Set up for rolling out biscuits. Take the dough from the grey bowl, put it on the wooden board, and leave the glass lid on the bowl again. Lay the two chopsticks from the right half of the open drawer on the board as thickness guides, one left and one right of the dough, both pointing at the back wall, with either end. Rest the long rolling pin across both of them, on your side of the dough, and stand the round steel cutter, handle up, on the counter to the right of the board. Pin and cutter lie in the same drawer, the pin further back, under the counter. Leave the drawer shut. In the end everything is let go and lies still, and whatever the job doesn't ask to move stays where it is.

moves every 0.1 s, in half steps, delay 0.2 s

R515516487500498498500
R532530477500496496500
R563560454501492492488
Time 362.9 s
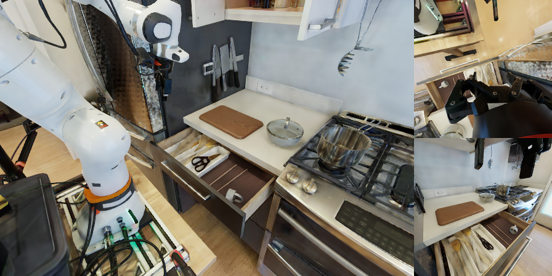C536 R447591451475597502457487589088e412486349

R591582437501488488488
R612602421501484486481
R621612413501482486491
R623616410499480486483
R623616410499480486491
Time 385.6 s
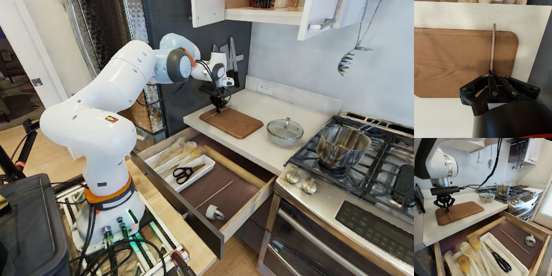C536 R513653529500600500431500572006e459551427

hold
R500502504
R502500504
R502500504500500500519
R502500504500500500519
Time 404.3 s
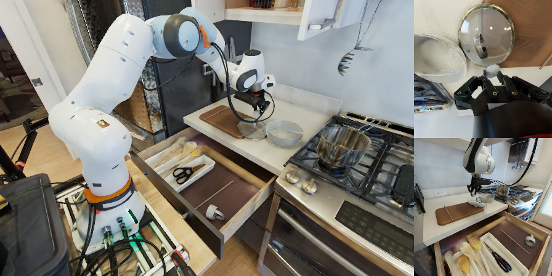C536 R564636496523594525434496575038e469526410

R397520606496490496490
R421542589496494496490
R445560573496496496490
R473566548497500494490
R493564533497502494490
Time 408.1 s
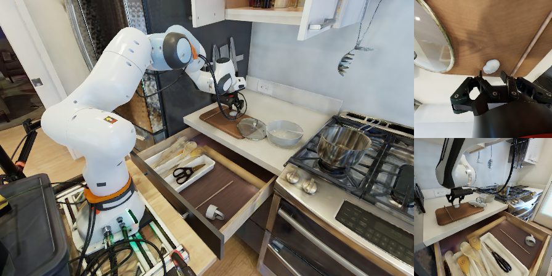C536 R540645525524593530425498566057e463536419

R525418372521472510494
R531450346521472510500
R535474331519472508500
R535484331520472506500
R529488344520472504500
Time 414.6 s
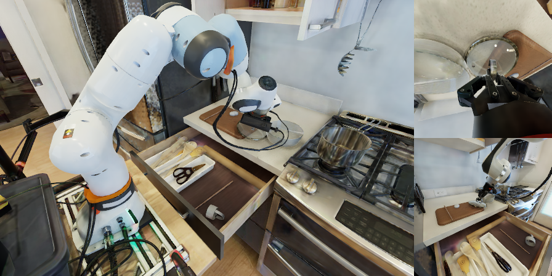C536 R559644480506584554410481539018e488523381

R477466514492500495484
R466438521485500492484
R459412524481500488490
R468378517477500486490
R477354508475502484490
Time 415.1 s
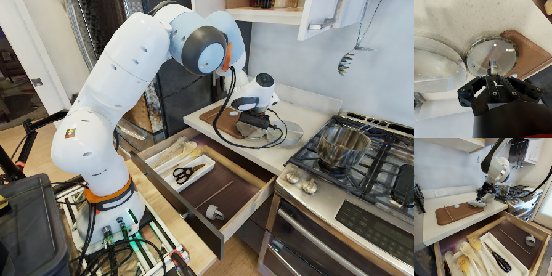C536 R557642481507586551409484539017e485521383

R514362481477502486490
R542382462481504488490
R589426436487502493490
R628462422492502497490
R656486421
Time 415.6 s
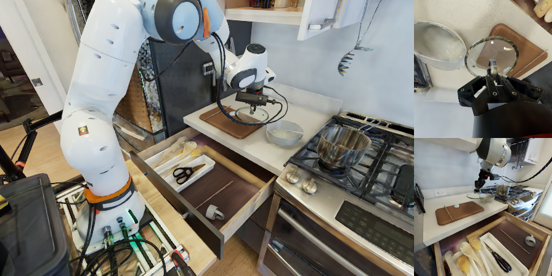C536 R559620480515591539409498541017e473510387

R674498425
R664508444502496496490
R648516462504494496490
R607532490504492496490
R573542511504492496490
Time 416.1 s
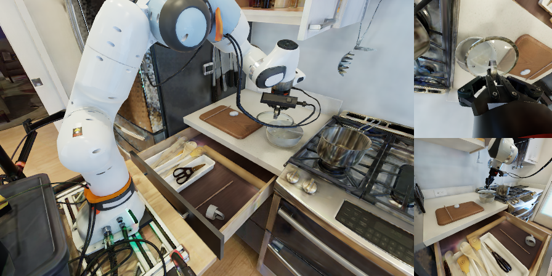C536 R582620462516592535410499544017e479513383

R544542526504492496490
R525536531504494496490
R521522532504494496490
R519510530505494494490
R521502530505494492490
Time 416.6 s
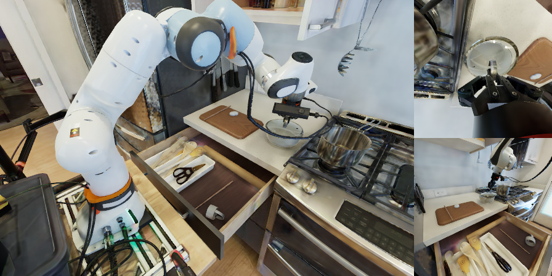C536 R591629458514593535410497543017e487522382

R521498530505496492490
R521494528505496492490
R521492528505496492490
R523490528505496492490
R524488526505496492490
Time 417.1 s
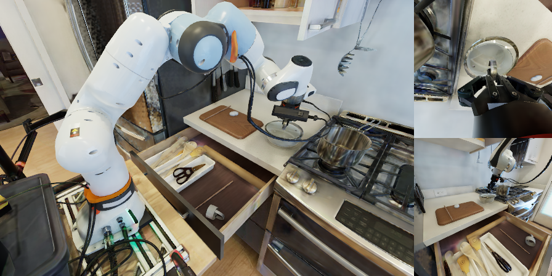C536 R590632458513593535410497543017e488523383

R524488526505496492490
R518492524505496492490
R512496517502498496490
R507500509
R504500502
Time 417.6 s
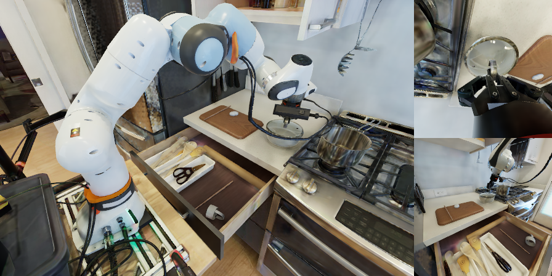C536 R593630461515592537409499541017e488525384

hold
hold
R496498496
R496498496
R496498496
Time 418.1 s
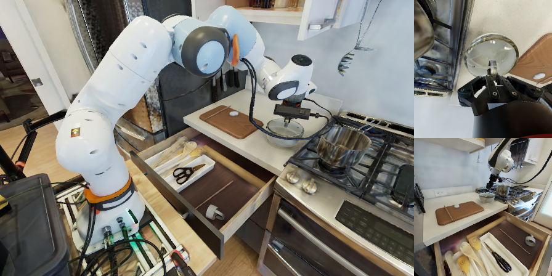C536 R594631462516592537409499541017e489526384

R496498496
R496498496
R496498498
R496498498
R494498499
R494498499
R494498499
R494498499
R494498499
R494498499
R496498500
R496498500
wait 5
R498504498
R498506498
R498504498500500500524
R500502500500500498524
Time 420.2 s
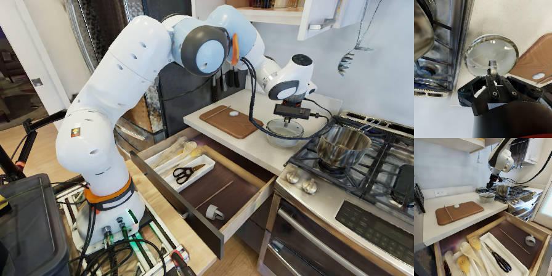C536 R593631462515592537409499541017e488525384

R502500500502500498524
R502504500500500498515
R500510500500500500506
R500514498
R500512500
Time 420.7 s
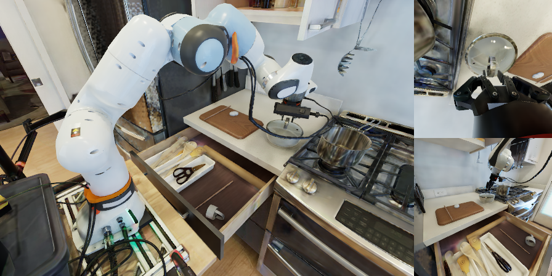C536 R593629462516592537409499541041e488525384

R504508500
R506506501
R506504501
R506504503
R506504503
R506504503
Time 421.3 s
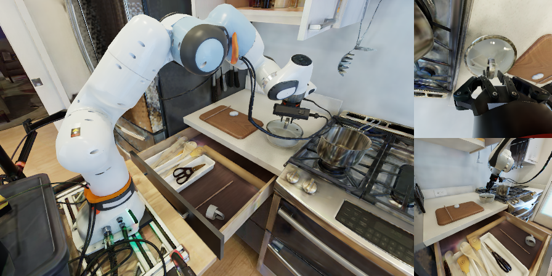C536 R593631462515592537409499541041e488525384

R504502502
R500478496
R497452490
R482420476
R465394462498502502500
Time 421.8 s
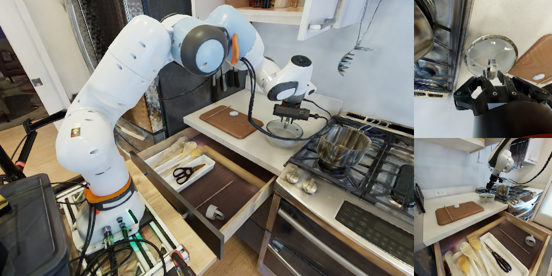C536 R593631461516592537409499541041e488524384

R423414442493506507500
R385444426489510513500
R344488410484518519500
R321520400482524520500
R312536393480528518500
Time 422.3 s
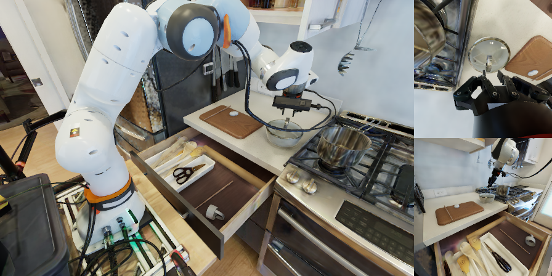C536 R588619456517592535410500543041e481515381

R310538393478528516500
R310536393479528514495
R314532391479528514495
R318530392477528512495
R320530392477528512500
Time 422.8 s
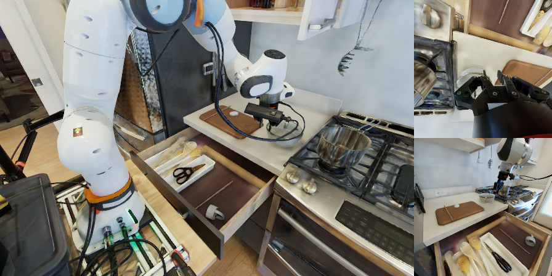C536 R556629439509597522418495557035e466501377

R323534394479528510500
R327540397479528510500
R339558402481526508500
R348576409481524508500
R373604423485518507500
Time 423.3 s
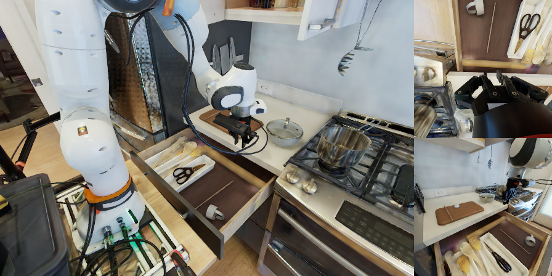C536 R526640422503600508429496570035e456494375

R394626435487516505500
R428652453492512503500
R451672467494508503500
R472678479496504502500
R483678488
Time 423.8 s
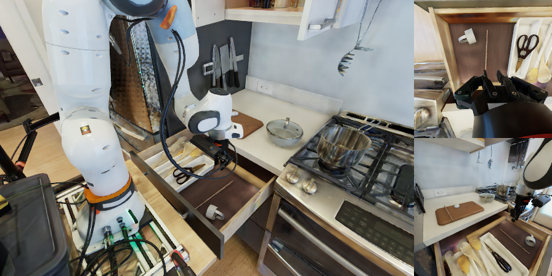C536 R508659410500600502435498576035e459498378

R492654499
R499628506
R505596511
R507570511
R507548511
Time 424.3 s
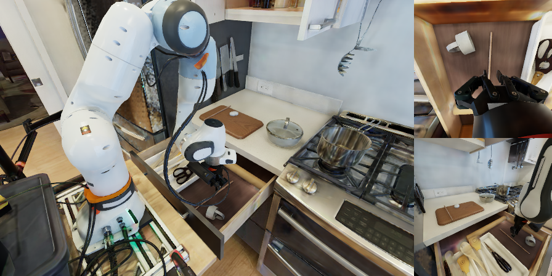C536 R503686406500600500436500576035e478517390

R505534511
R503526508
R503520508
R501518508
R501516508
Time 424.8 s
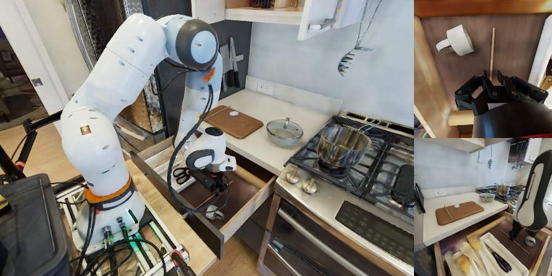C536 R504694406500600500436500577035e483525393

R501516506
R501516506
R501514506
R501514506
R501512506
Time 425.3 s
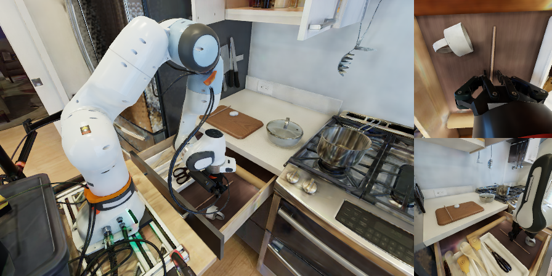C536 R503696406500600500436500576035e484527394

R501510506
R501506506
R501506506
R501506506
R501506506
R501506506
R501506506
R501504506500502502465
R501502506500502502465
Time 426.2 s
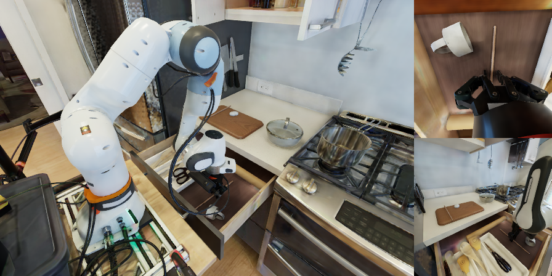C536 R503697406500600500436500576035e485528394

R500500500500500500500
R500500500500500500510
R500500500500500500520
R498500500500500500525
R498500500500500500516
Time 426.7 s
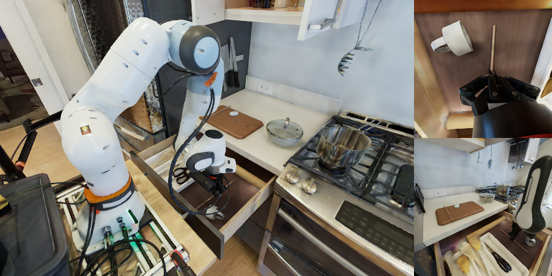C536 R504696407501600501435500576015e485528394

R498500500500500500507
hold
hold
R498500500500500500468
R498500500500500500468
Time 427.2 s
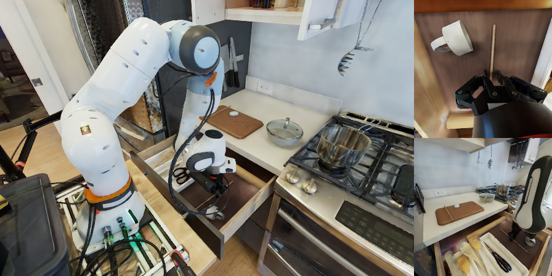C536 R504696407501600501435500576032e485528394

R498500500500500500471
R496496500500500500481
R496494500500500500491
R496494500500500500494
R498470504500500502494
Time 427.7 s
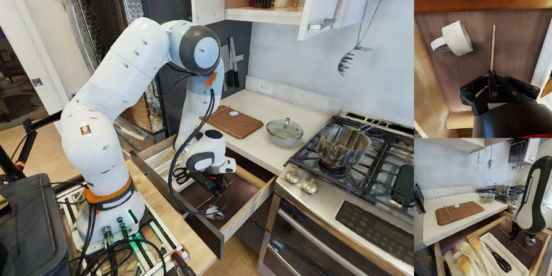C536 R504696407501600501435500576006e484528394

R499446508500500502494
R500398516
R498356520
R494318523498498504494
R490294523
R491284531
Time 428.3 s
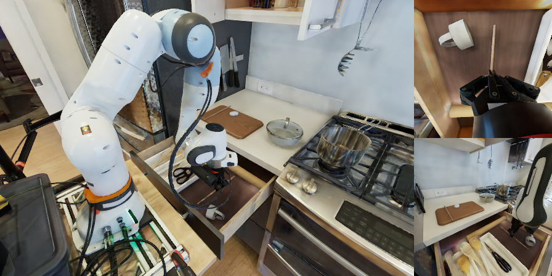C536 R506687409502600501435500576006e479519391

R490286537
R500306564498502504494
R510328585
R527372611498500504494
R547410631
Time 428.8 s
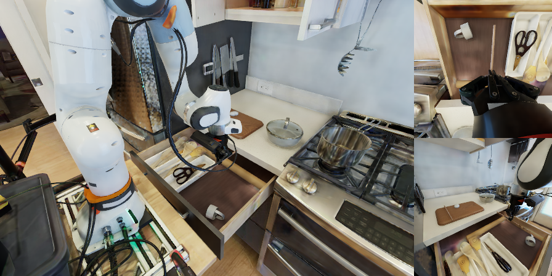C536 R509650422501600502433499574006e455496381

R564454647494500501494
R571486658492500503494
R576510666490500503494
R582522673490500503494
R587526675490500503494
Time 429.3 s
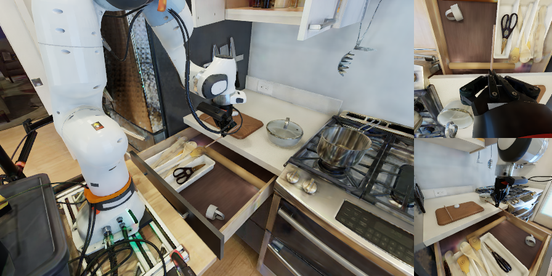C536 R516636445501600504432498573006e451495382

R589524676492502503494
R591522676492502501494
R591518674492502501494
R582526653492502501494
R573536634492502501494
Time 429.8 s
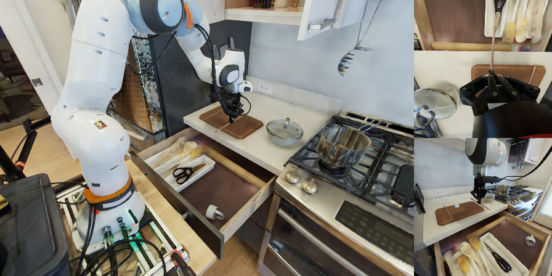C536 R528638477500600503430497572006e461509399

R561550596492502499495
R550558567492504499495
R536554540492504499495
R528544523492504499495
R521528512492504497494
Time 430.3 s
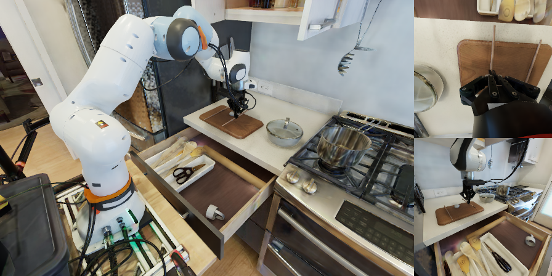C536 R537645497499600503430497571006e469527411

R517516508492504497495
R514508503492504497495
R512506501492504499494
R510502499492504499495
R510500497492504499495
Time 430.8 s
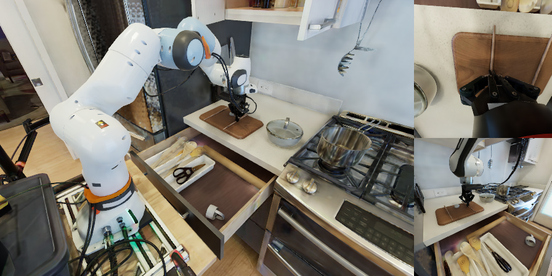C536 R538651500499600502429497571006e471534413

R510498497494506497495
R510496497494506497494
R510496497494504497495
R508496497494504499495
R506498499
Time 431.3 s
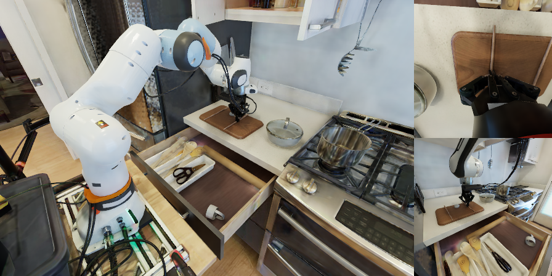C536 R539652499499600501430499572006e471535414

hold
hold
hold
hold
hold
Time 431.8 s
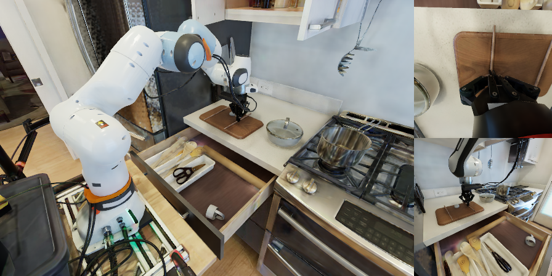C536 R540651499500600499431500573006e472536414

hold
hold
R498498498500498500520
R498498498500498500519
R498498498500498500518
R498498498500500500509
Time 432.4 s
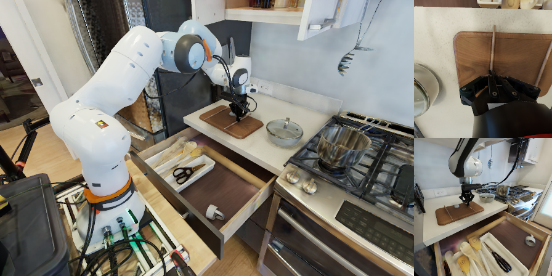C536 R540652499499600499431500573016e472537414

R493476493
R487452489
R477420464500504502506
R466396438499508506506
R457408389497518512509
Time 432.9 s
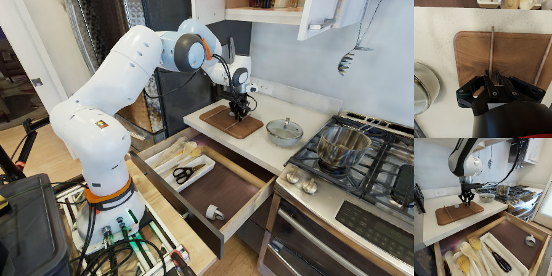C536 R540649500500600500431500573026e471535413

R451430348498528518505
R444460318498538522508
R439482301499544526500
R437490297499548526508
R439492301502548524505
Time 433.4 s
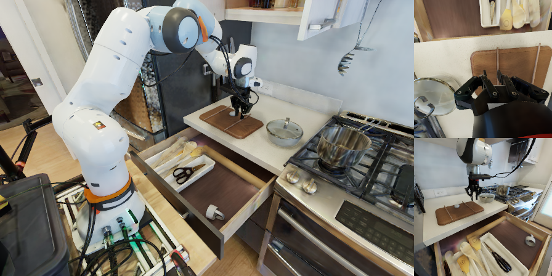C536 R538637481493600497441498581038e469519403

R441492305502550522508
R442490307502550520500
R444490312502550520508
R446488314502550520505
R442496317504552522509
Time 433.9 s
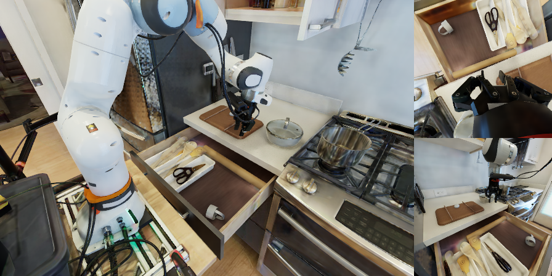C536 R532637445476597498466493594049e467506388

R437504321504552522500
R430524328504552524508
R425540338504552524505
R420566355504554524509
R416584369504554524505
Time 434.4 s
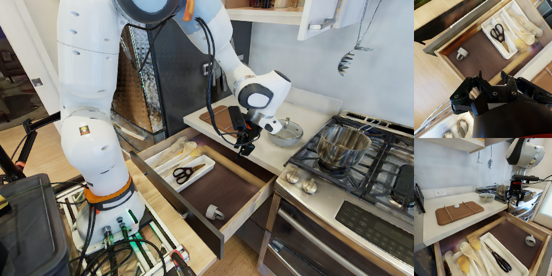C536 R525640410463593505498493600061e465500377

R416608391502554522509
R421630406500552520505
R427642421498548518508
R433648429498544516500
R451630447499534512500
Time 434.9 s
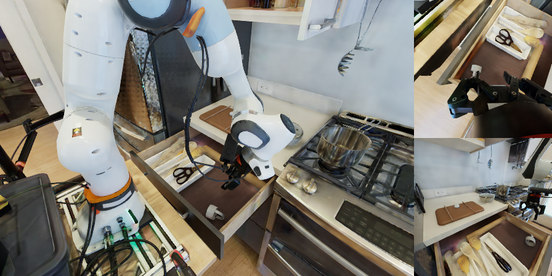C536 R510656387451585519531496595073e472503371

R468612461497524506500
R486582479498516500500
R503560492500510496500
R510536497501508494500
R514522497501506492500
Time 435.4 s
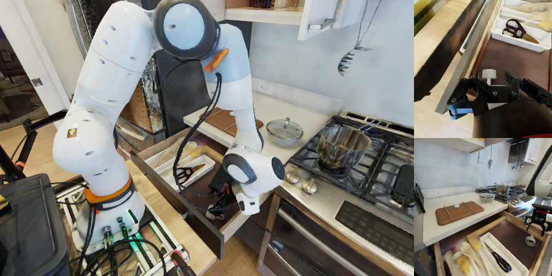C536 R500676378446580526545502589077e485515371

R513514495501506492500
R511510495501506492500
R509508493501506494500
R509508493499508494500
R505508492498506496500
